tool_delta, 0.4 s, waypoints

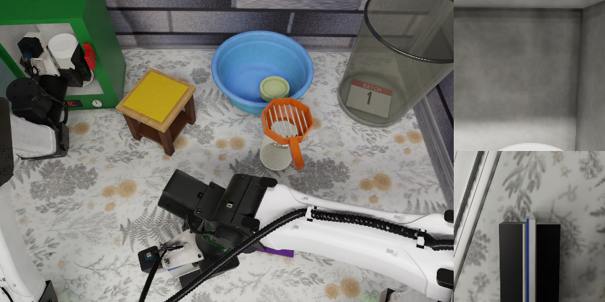R -41 609 119, -30 95 -11, -35 0 94, 4. L -369 532 576, 5 -21 98, 100 1 -5, 83. Camera 709, 1 87 49, 100 -2 0

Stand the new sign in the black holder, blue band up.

R501500500500501500496 L500500500500500500495
